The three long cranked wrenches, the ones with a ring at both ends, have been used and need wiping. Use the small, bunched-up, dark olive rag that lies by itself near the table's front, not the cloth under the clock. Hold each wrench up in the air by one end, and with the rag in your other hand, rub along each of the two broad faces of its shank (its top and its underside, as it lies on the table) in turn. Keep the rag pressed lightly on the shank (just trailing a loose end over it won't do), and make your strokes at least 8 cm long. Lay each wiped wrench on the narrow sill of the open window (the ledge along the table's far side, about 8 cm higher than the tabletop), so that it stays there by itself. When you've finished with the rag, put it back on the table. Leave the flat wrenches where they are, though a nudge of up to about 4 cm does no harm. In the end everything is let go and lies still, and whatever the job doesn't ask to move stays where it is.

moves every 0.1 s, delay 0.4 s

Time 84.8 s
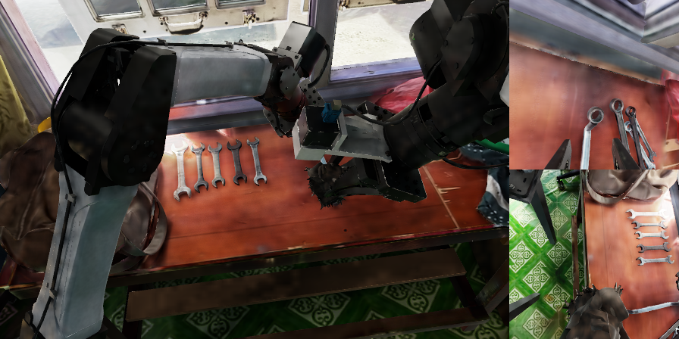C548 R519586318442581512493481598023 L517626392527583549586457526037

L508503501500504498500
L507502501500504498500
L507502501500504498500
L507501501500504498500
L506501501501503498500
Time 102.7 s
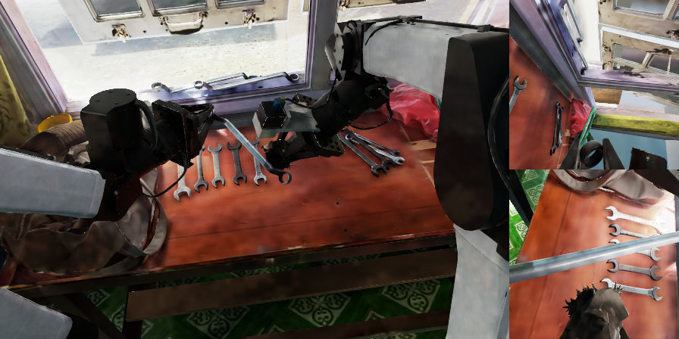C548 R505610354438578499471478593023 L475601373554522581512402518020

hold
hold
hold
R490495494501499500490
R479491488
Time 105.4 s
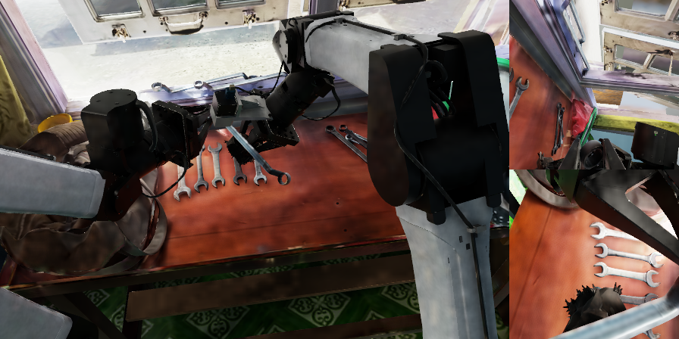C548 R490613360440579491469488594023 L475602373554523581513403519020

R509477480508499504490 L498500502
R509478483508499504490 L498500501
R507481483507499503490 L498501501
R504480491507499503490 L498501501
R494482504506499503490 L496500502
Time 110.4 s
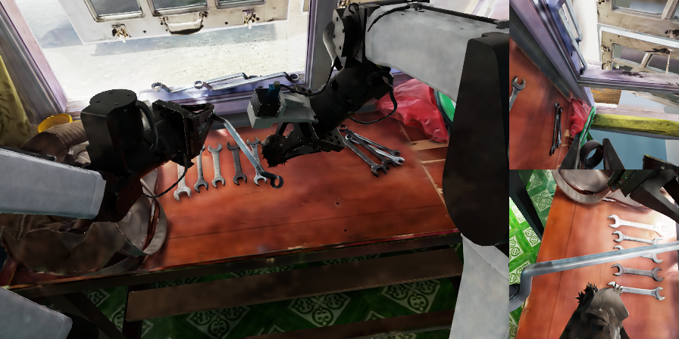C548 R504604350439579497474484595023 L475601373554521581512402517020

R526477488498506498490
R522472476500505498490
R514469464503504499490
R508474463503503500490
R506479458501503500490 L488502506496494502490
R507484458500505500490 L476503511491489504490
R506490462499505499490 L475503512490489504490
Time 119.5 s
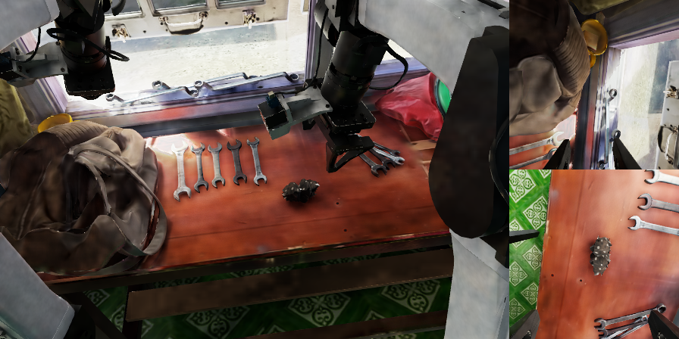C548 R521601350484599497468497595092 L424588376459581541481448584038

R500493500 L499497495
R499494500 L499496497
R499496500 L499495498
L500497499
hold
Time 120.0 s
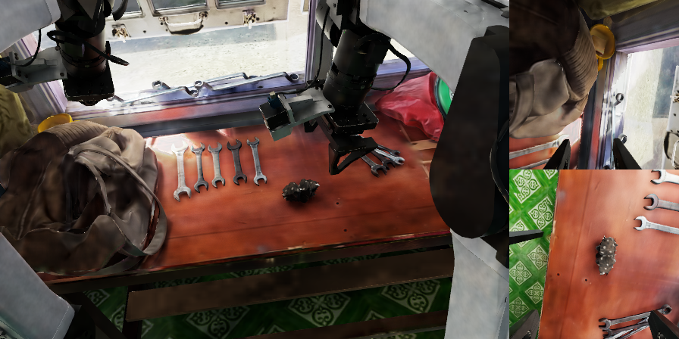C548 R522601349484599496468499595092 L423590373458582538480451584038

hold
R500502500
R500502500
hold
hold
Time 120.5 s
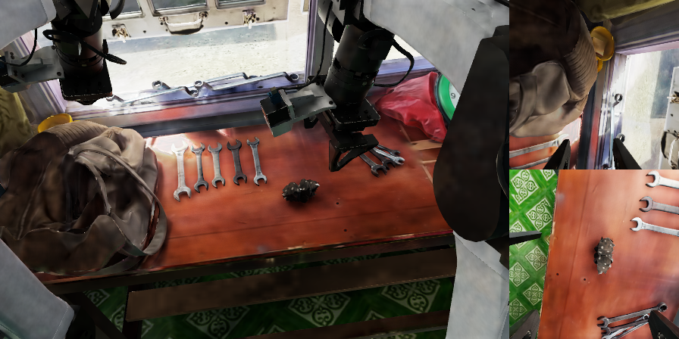C548 R522599349483599497468497595092 L423588373458582539479450584038

hold
hold
hold
hold
hold
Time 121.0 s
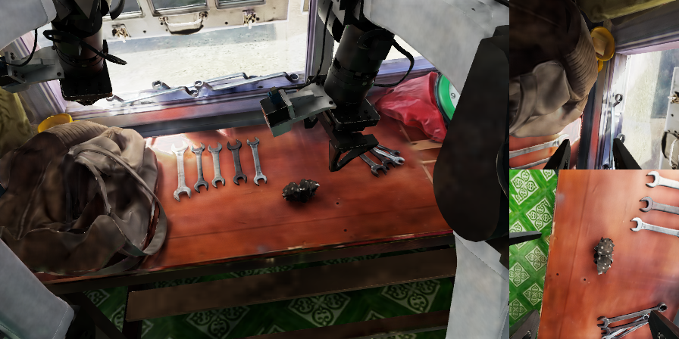C548 R522599349483599497468497595092 L423588373458582539479450584038

hold
hold
hold
hold
hold
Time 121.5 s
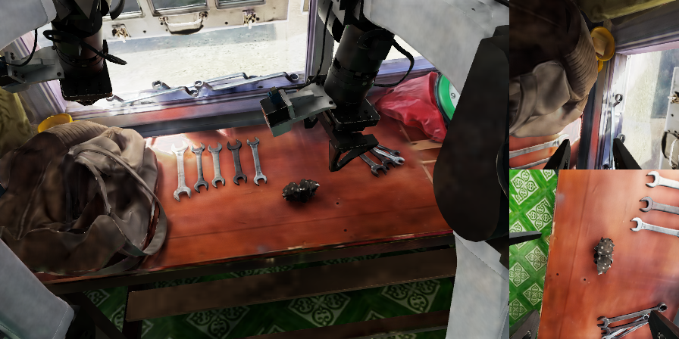C548 R522599349483599497468497595092 L423588373458582539479450584038

done
